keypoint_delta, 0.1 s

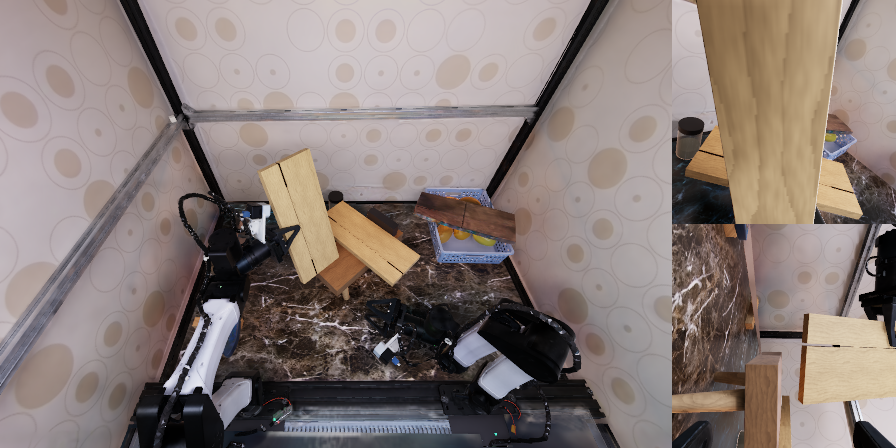R 91 753 317, -93 2 37, -2 -100 0, 78. L -117 559 459, 72 4 70, 66 -34 -67, 19. Camera 891, -1 76 65, 100 1 0

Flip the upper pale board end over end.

R500500500500505500500496500 L503506497486486516518489484
